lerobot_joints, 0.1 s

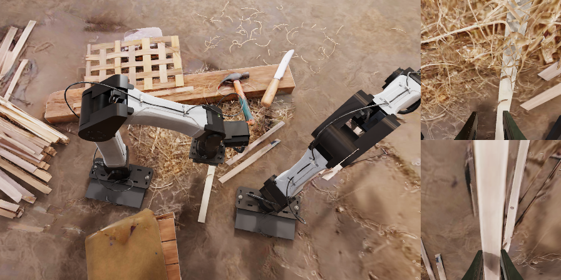R joints -43 105 87 -71 0 -7, 253 -470 123, 1 -1 -100, -59 -81 0, 21. L joints -72 98 63 -59 0 -75, 84 -23 61, -2 6 -100, 4 -100 -6, 29. Camera -203 -81 872, 41 7 -91, 20 -98 2
{"right_j1.pos": -42.8, "right_j2.pos": 104.8, "right_j3.pos": 86.6, "right_j4.pos": -70.9, "right_j5.pos": -0.1, "right_j6.pos": -6.6, "right_grip.pos": 22, "left_j1.pos": -72.4, "left_j2.pos": 97.7, "left_j3.pos": 63.4, "left_j4.pos": -59.3, "left_j5.pos": 0.1, "left_j6.pos": -74.7, "left_grip.pos": 32}

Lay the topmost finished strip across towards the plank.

{"right_j1.pos": -37.7, "right_j2.pos": 102.0, "right_j3.pos": 82.1, "right_j4.pos": -71.0, "right_j5.pos": 0.1, "right_j6.pos": -10.4, "right_grip.pos": 0, "left_j1.pos": -68.0, "left_j2.pos": 90.7, "left_j3.pos": 65.6, "left_j4.pos": -65.1, "left_j5.pos": -1.0, "left_j6.pos": -72.9, "left_grip.pos": 31}
